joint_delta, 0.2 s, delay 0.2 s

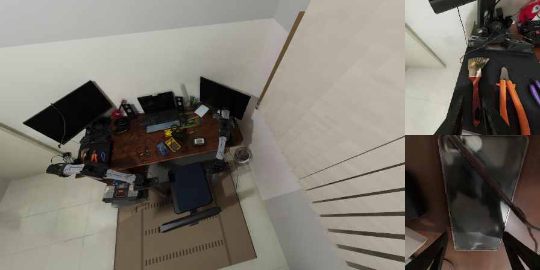R joints -21 131 103 -62 4 73, 404 -476 17, -2 -7 -100, -100 7 2, 91. L joints 74 136 118 -38 45 52, 271 825 128, 79 19 -58, 17 -98 -8, 32. Camera -348 -103 1239, 50 -10 -86, -21 -98 -1

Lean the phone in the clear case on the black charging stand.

R488508507501500499501 L500500500500500500501
